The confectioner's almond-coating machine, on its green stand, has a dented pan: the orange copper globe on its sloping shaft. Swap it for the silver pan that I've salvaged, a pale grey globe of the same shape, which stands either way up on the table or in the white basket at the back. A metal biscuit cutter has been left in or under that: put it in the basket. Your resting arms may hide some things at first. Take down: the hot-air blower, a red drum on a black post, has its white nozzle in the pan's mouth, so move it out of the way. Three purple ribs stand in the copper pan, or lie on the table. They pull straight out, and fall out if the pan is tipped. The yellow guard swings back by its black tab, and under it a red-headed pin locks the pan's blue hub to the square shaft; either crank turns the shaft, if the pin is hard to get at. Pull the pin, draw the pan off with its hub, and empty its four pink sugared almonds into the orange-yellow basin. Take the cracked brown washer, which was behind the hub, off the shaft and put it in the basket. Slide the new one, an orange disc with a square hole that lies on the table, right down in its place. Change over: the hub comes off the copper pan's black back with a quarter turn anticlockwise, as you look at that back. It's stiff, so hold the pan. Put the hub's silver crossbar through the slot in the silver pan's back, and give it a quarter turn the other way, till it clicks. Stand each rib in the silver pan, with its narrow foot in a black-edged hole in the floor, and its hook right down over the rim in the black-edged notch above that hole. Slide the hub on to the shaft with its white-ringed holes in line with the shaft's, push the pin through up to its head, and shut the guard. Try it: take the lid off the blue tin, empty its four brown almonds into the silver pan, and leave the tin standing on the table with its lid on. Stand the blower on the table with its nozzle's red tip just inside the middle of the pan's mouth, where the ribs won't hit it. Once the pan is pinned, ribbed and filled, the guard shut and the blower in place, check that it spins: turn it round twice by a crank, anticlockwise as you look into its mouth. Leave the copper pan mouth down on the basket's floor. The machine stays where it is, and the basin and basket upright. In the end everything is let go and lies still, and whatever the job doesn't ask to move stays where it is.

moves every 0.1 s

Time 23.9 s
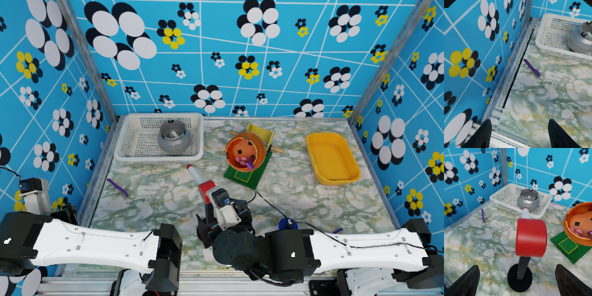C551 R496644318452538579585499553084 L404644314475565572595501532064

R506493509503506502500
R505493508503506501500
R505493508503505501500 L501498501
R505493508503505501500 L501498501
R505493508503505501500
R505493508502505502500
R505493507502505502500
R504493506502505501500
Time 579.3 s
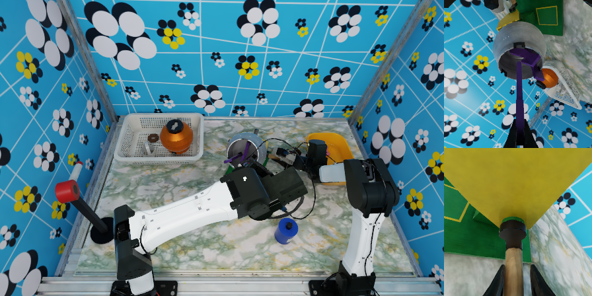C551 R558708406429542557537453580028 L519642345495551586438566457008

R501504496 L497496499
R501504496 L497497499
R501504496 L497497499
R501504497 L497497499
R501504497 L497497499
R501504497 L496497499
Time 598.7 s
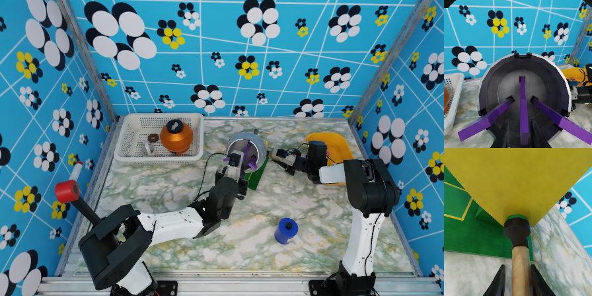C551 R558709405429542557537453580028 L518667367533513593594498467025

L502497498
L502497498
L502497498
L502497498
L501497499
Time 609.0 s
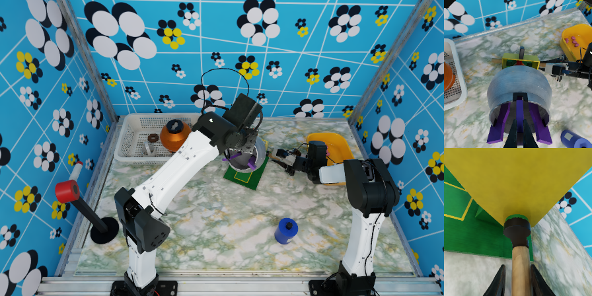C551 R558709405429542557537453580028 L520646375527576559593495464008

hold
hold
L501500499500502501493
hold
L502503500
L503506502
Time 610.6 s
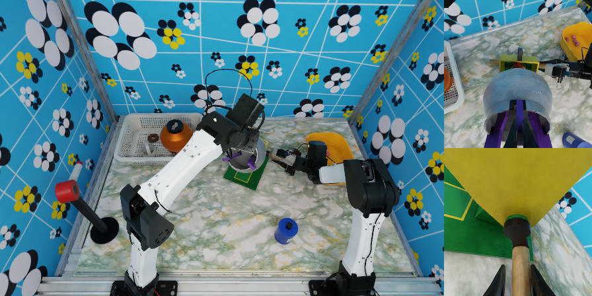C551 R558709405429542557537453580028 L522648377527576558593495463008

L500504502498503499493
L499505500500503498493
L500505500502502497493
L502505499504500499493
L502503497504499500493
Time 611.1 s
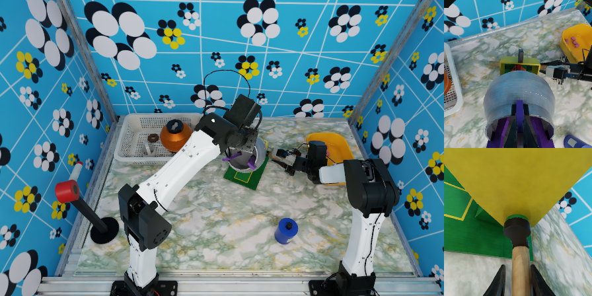C551 R558709405429542557537453580028 L522650379529575559592494462008

L502501497502498502493
L500499497501497503493
L499499499498498503493
L499501501496499503493
L500505503499500501493
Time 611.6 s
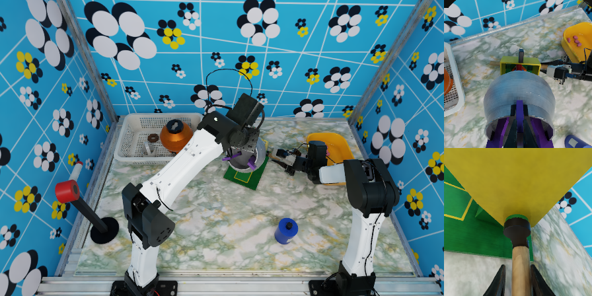C551 R558709405429542557537453580028 L522649379527576559593496462008

L502507503502501499493
L502508503503500498493
L502505501501499500493
L504504502500497502493
L503505503497498503493
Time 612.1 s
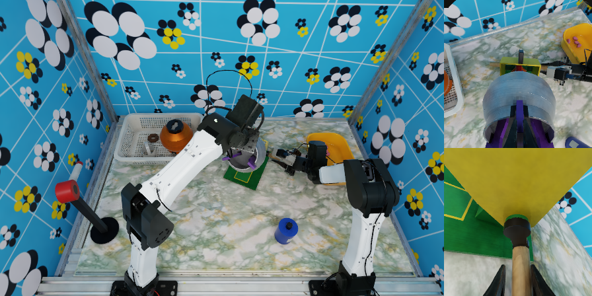C551 R558709405429542557537453580028 L522650379527576559593496462008

L502506505495499503493
L501508506496501501493
L502511504497503498493
L502511504500503497493
L503512504502503496493
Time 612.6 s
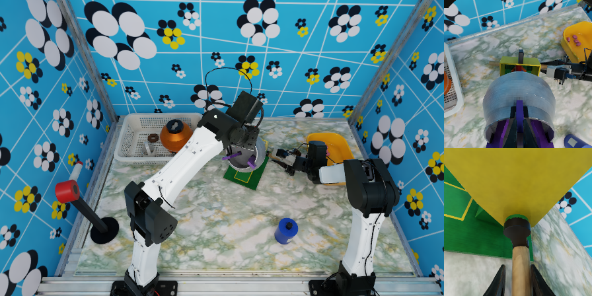C551 R558709405429542557537453580028 L522650380528577557592495461008

L505511503502500499493
L506510503502498501493
L506509503
L505510504
L504507503
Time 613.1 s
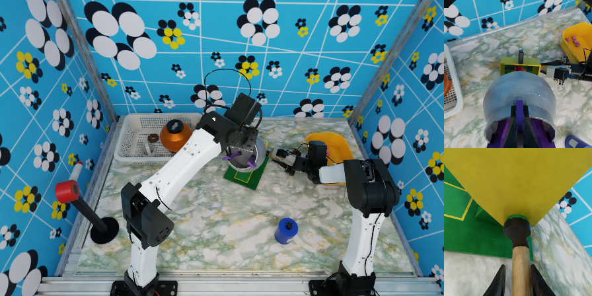C551 R558709405429542557537453580028 L522650380529576558592495461008

L503505501
L502503500
L501500498
L500500498
L500500498
hold
L500502499
L499503500500498500493
L499503501
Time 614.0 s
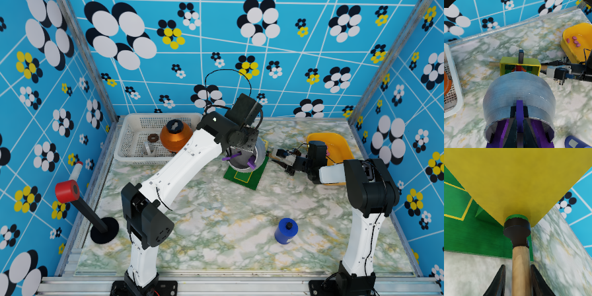C551 R558709405429542557537453580028 L522650379528576559592495462008

L499503501
L499503500
L500503500
L500503500
L499503500
L499503501
L499503501
L499503500
L500503500
L500503500
L499503500
L499503501
L499503500
L500503500
L500503500
L499503500
L499503501
L499503501
L499503500
L500503500
L500503500
L499503500
L499503500
L499503501
L500503500500499500523
L500503500500499500523
L498495493500499500517
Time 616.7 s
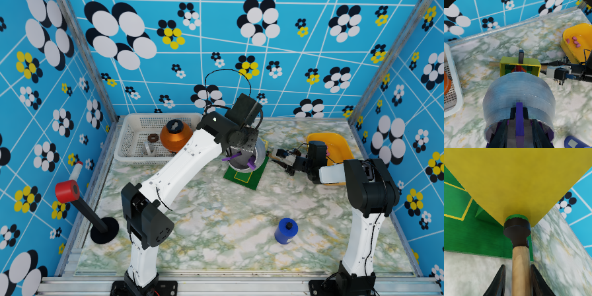C551 R558709405429542557537453580028 L522650379528576559592495462029

L495488486
L492482481
L490474477
L488468474
L486465471503499498500
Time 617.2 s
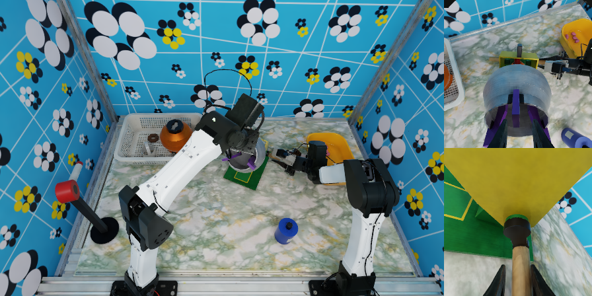C551 R558709405429542557537453580028 L521648375527578557592495462029

L499482461503499499500
L512501451502499501500
L526524446502499502508
L533537450502498502508
L535542458504495500508
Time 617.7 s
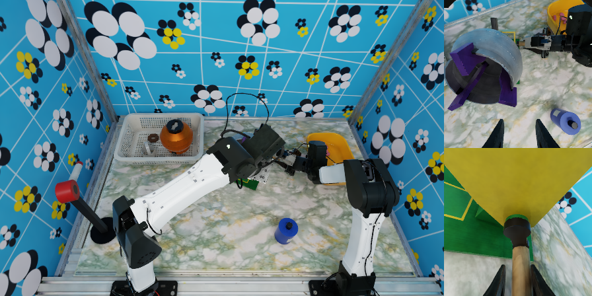C551 R558709405429542557537453580028 L530655353526580555590500457037

L536540462506494498500
L536537463508493496506
L536537464508493496500
L536542465508494496500
L536549465508494497500
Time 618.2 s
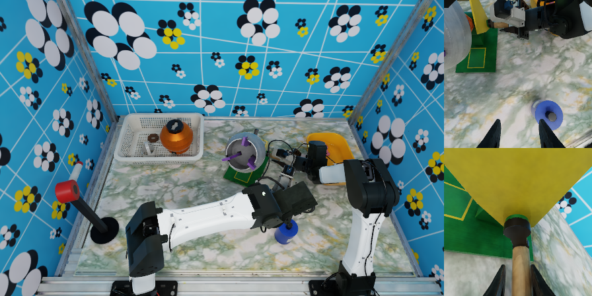C551 R558709405429542557537453580028 L546672333527577559590502457043

L534553463507494497500
L535551462508495497500
L522533477506495496500
L509516493505495497500
L498501505504494497500
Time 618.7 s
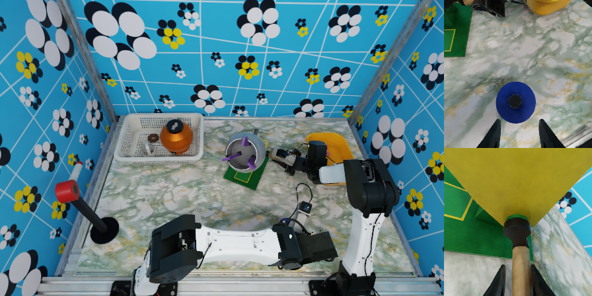C551 R558709405429542557537453580028 L558688319528574561590502456043

L495497510504494498500
L494497509503495499500
L494495509503496500500
L494495508503497500500
L495495507503497500500
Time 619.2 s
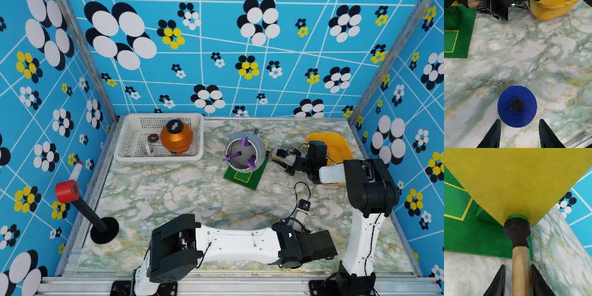C551 R558709405429542557537453580028 L558687320528573562591501459043

L495495506502497500500
L495495506502497500500
L495495506502497500500
L495495506503498501500
L495495505503498501500
L496496505502498501500
L496496504
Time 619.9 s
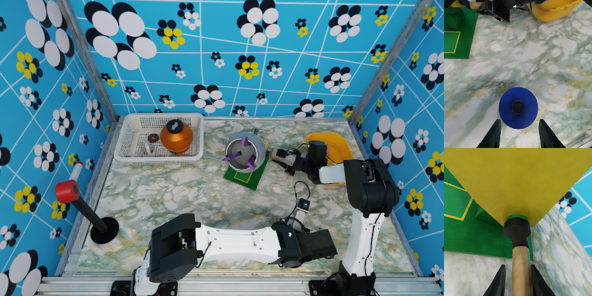C551 R558709405429542557537453580028 L558687321528572563591500459043

L496497504
L495498503
L495499503
L495499503
L495499503
L495499503
L495499503
L496499503
L497499502
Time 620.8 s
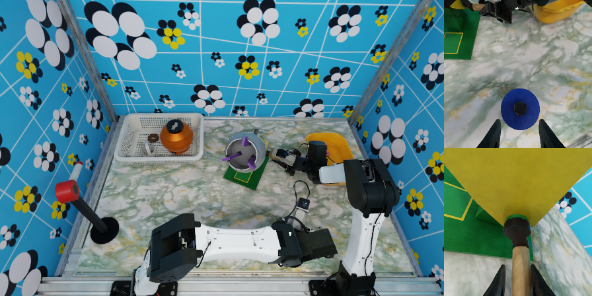C551 R558709405429542557537453580028 L557686322527572564592501460043

L498499501
L499499501
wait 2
L500507502
L501516504501501500500
L501516504
L502520505
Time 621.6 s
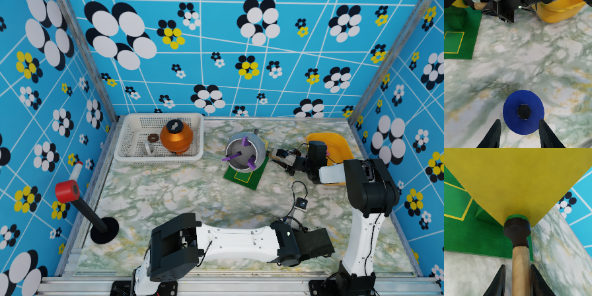C551 R558709405429542557537453580028 L556689323526572565592501461043

L505519504
L505520504
L504523503
L503523502500502503500
L503521502500502503500
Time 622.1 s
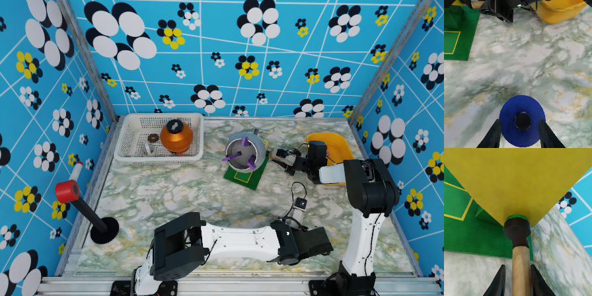C551 R558709405429542557537453580028 L558692325527571565592500462043

L503520502500502503500
L502519501
L501517500
L500515499
L499513499
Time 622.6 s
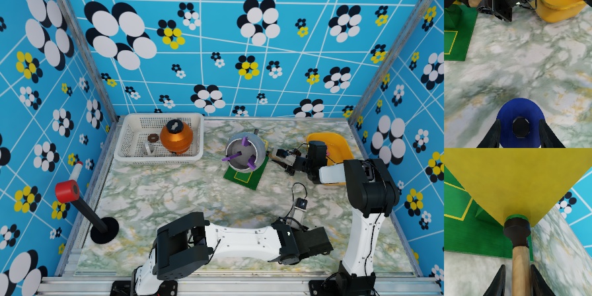C551 R558709405429542557537453580028 L559694326527570566592501461043

L499513499
L500510499499501502500
L502505500
L502504500
L502504499
L502504499
L502503499
L502503499
L502503499
L502503499
L502503499
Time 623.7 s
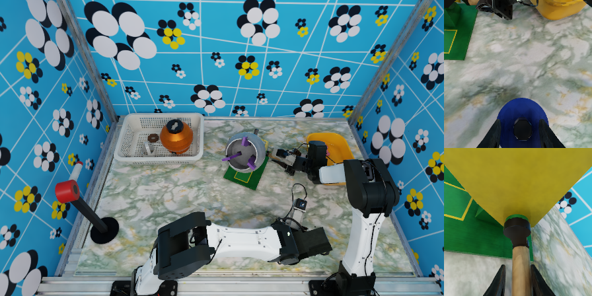C551 R558709405429542557537453580028 L559695326526571566592502461043

L502503499
L502502499
L502500498
L502500498
hold
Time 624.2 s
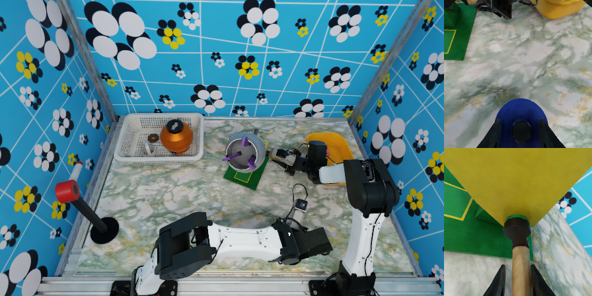C551 R558709405429542557537453580028 L559696326526571566592502461043

hold
hold
hold
L500501498498500500460
L500501498498500499460
L500487499499499499478
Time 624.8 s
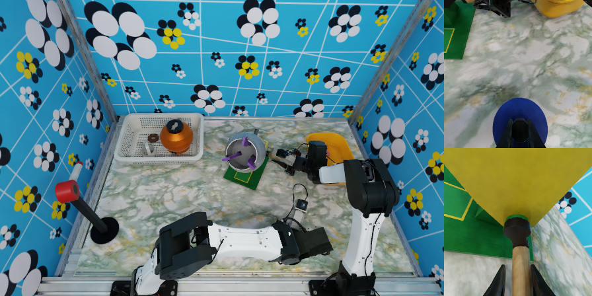C551 R558709405429542557537453580028 L559696326526572565592502460018

L500474499499499498483
L513469503500501499483
L526471506501503500483
L525481506501503502490
L526500505501505505490
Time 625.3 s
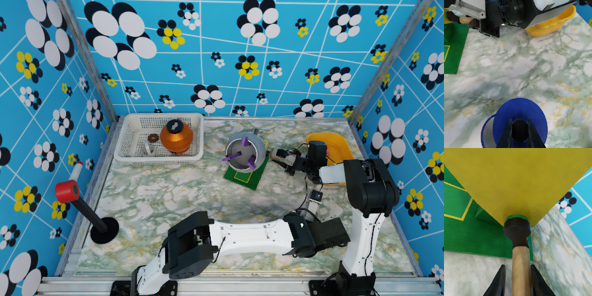C551 R558709405429542557537453580028 L569685327530570565591499458018

L526512502500507506490
L520511501500505505490
L510505501500503503490
hold
L499495501
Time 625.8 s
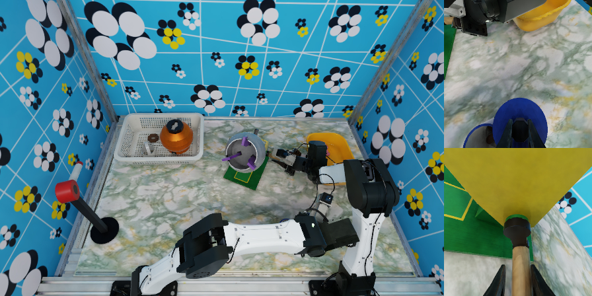C551 R558709405429542557537453580028 L574689328529572563589504454018

L500495501
L500495501
L500495501
L500495501
L500495501
L500495501
L500495501
L500495501
L500495501
L500495501
L500495501
L501495500
L501495500
L501495500
L501496500
L500496500
L500496500
L500496500
L500496500
L500496500
L500496500
L488494503
L477491506500501499490
L464489512498500501490
L462483517497499501490
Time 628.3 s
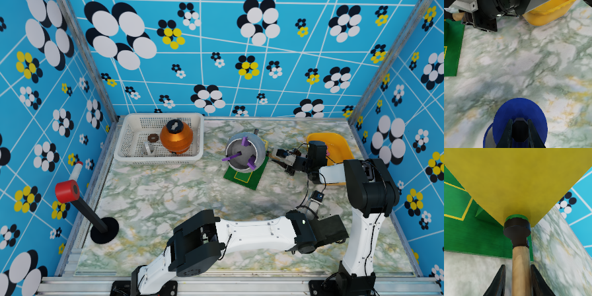C551 R558709405429542557537453580028 L566689330526574562589507454018

L465481519497498500490
L463491518497499501490
L461501517497500502490
L461506517497500502490
L465511513499501499490
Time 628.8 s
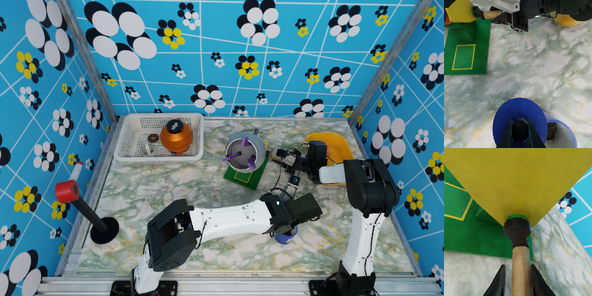C551 R558709405429542557537453580028 L550687340522577561590508458018

L469516507500503496490
L471521503502504494490
L485514502502504493490
L490514502503503491490
L491516502504504489490
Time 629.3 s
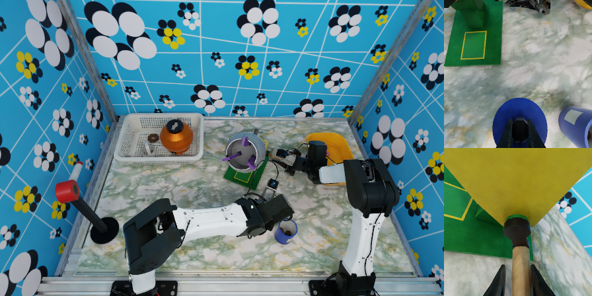C551 R558709405429542557537453580028 L537697341524576560590507456018

L484523501504504490490
L487527501504503491490
L496526503504503491490
L505523502503503491490
L509521502503502493490
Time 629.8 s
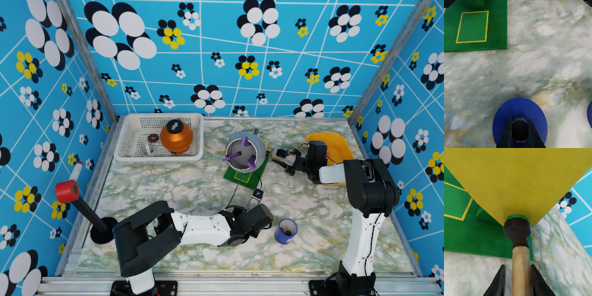C551 R558709405429542557537453580028 L530708340529573561589503454018

L509519502502501495490
L505521500501501497490
L502516499
L501511498
L501509498499501499528
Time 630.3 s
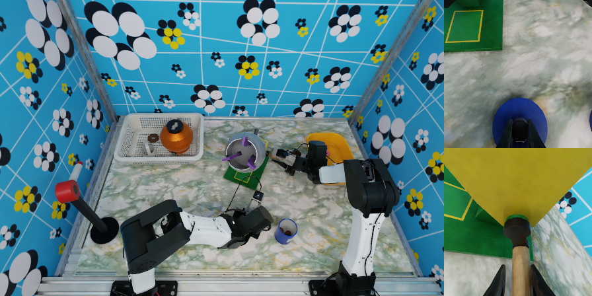C551 R558709405429542557537453580028 L532711341532571563589501454020

L500509498499501500528
L499510498499501501522
L498511497
L498511497
L498511497
L497497493499500500500
L497484489
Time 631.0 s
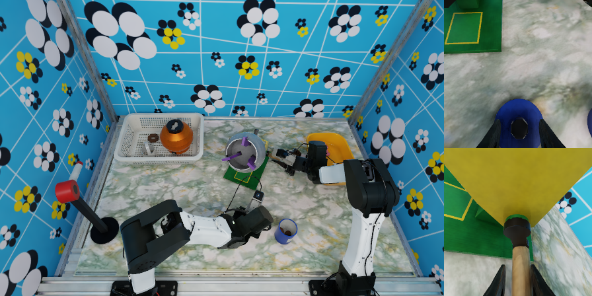C551 R558709405429542557537453580028 L532711341532571563589500454044

L494474485
L493463483
L496470487
L497482493
L495495497
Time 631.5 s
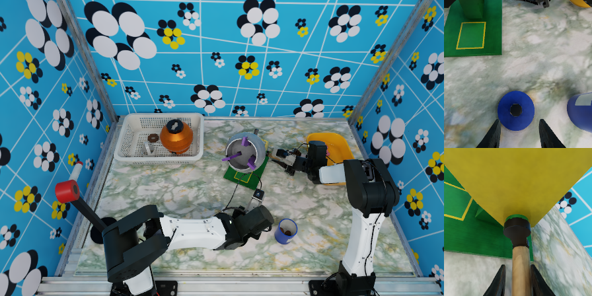C551 R558709405429542557537453580028 L531702337534571562588499452044

L495499498
L497499499
L498499501
L498499501
L498499501
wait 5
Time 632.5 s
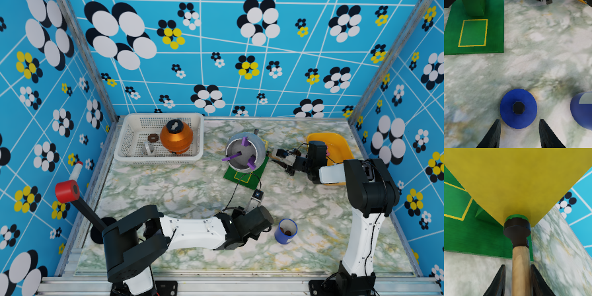C551 R558709405429542557537453580028 L530703337533572562588500453044

hold
hold
hold
hold
L503501485507503497508
L506502471514507493508
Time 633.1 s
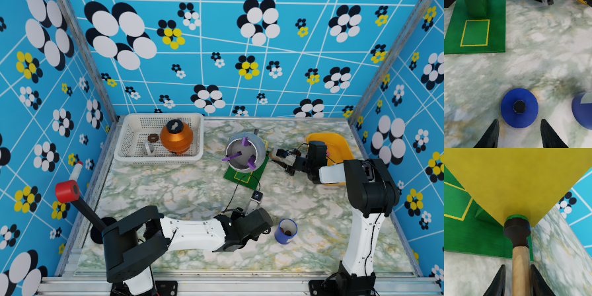C551 R558709405429542557537453580028 L529704335533569564588501453049

L512500459520510488522
L520491459524511483518
L534480467527509478526
L543474472529508475517
L557476486530502474509
